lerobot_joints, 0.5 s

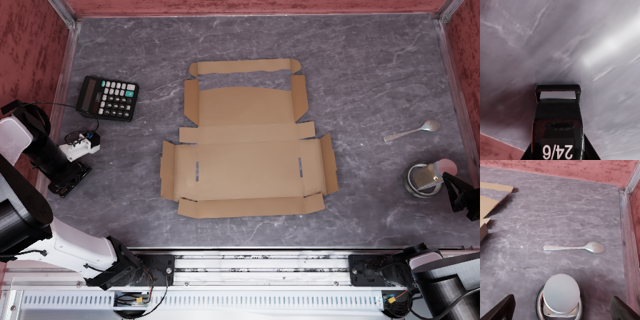R joints -71 65 38 -55 -62 -82, 194 -425 156, 85 22 -48, 26 -97 1, 82. L joints 33 103 60 -51 -9 73, 223 486 23, -14 10 -98, -64 -77 1, 32. Camera 19 38 786, 31 1 -95, 0 -100 -2
{"right_j1.pos": -71.3, "right_j2.pos": 65.4, "right_j3.pos": 38.2, "right_j4.pos": -55.1, "right_j5.pos": -61.6, "right_j6.pos": -82.0, "right_grip.pos": 87, "left_j1.pos": 33.3, "left_j2.pos": 103.2, "left_j3.pos": 60.4, "left_j4.pos": -50.9, "left_j5.pos": -9.3, "left_j6.pos": 72.9, "left_grip.pos": 35}

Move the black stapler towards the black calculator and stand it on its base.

{"right_j1.pos": -71.3, "right_j2.pos": 65.4, "right_j3.pos": 38.2, "right_j4.pos": -55.1, "right_j5.pos": -61.6, "right_j6.pos": -82.0, "right_grip.pos": 88, "left_j1.pos": 33.5, "left_j2.pos": 103.3, "left_j3.pos": 60.6, "left_j4.pos": -49.7, "left_j5.pos": -9.5, "left_j6.pos": 73.6, "left_grip.pos": 64}
